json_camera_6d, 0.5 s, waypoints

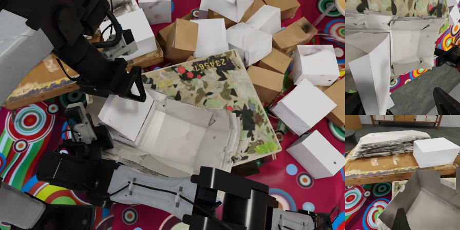R -215 7 623, -22 -75 62, 97 -22 9, 0. L -103 -44 537, 44 46 77, 83 11 -55, 92. Camera 703, -1 -34 -94
{"right": {"position": [-0.215, 0.007, 0.623], "rotation": [-0.068, -0.627, -0.776, 0.972, -0.216, 0.089], "gripper": 0.000}, "left": {"position": [-0.103, -0.044, 0.537], "rotation": [0.338, -0.880, 0.333, 0.830, 0.113, -0.546], "gripper": 0.092}}

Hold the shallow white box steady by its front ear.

{"right": {"position": [-0.208, 0.024, 0.645], "rotation": [-0.093, -0.635, -0.767, 0.975, -0.214, 0.059], "gripper": 0.001}, "left": {"position": [-0.035, -0.032, 0.514], "rotation": [0.315, -0.886, 0.342, 0.860, 0.113, -0.498], "gripper": 0.092}}
